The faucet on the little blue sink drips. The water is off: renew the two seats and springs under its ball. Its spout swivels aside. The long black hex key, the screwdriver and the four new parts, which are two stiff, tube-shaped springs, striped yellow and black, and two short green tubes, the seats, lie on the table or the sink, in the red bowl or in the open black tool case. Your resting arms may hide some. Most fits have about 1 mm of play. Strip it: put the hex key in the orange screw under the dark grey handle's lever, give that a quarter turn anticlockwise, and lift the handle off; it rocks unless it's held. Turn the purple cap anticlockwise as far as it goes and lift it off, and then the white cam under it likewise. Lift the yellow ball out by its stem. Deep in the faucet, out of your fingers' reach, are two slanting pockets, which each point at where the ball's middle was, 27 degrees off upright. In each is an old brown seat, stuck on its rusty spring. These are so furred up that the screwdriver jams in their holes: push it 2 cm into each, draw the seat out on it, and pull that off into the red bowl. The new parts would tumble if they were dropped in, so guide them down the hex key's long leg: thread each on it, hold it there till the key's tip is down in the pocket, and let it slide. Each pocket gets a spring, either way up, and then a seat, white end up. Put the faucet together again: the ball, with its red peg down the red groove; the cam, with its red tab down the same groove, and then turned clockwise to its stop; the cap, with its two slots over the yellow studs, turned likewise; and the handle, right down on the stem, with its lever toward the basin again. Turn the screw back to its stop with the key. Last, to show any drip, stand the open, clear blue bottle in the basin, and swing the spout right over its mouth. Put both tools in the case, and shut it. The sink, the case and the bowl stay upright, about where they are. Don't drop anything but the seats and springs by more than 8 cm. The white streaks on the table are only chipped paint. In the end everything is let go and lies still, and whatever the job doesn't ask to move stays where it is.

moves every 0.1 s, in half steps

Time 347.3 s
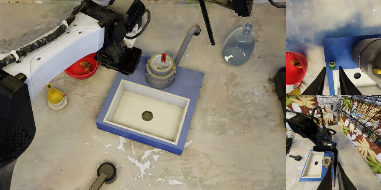C561 R531596360418550529534500594011 L490658357511596524590500457031

L509530502
L509524502
L506518500
L506516500
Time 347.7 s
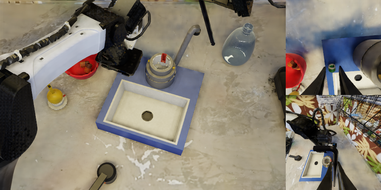C561 R531596360418550529534500594011 L491659357511596525590500457031

L506516498
L506516498
L504516499
L502512499
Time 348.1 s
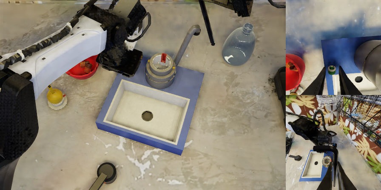C561 R531596360418550529534500594011 L491661357511596524591500458031

L502504499
hold
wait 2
L500498500500500500495
L500498500500500500495
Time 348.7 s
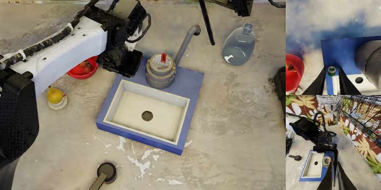C561 R531596360418550529534500594011 L491662357511596524591500459028

L500498500500500500495
L500498500500500500495
L500498500500500500495
L500498500500500500495
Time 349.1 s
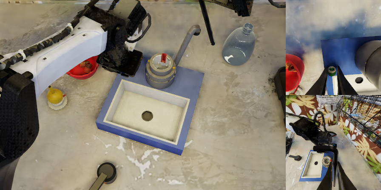C561 R531596360418550529534500594011 L491662357511596524591500459022

L500498500500500500495
L500498500500500500495
L500498500500500500495
L500498500500500500495
